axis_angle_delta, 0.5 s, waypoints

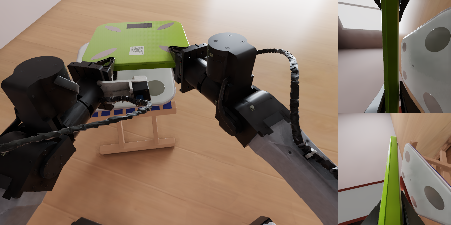R 387 0 396, 83 53 -19, -22 0 -98, 25. L 335 138 407, 95 -23 -21, -22 0 -98, 25. Camera 17 6 707, 54 1 -84, 0 -100 -1

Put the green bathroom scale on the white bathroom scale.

right position: 0.6 3.6 1.7; rotation: 0.41 -0.78 -0.48 3.5; gripper: 0.0
left position: -1.2 7.7 2.1; rotation: 0.04 -0.77 0.64 7.3; gripper: 0.0
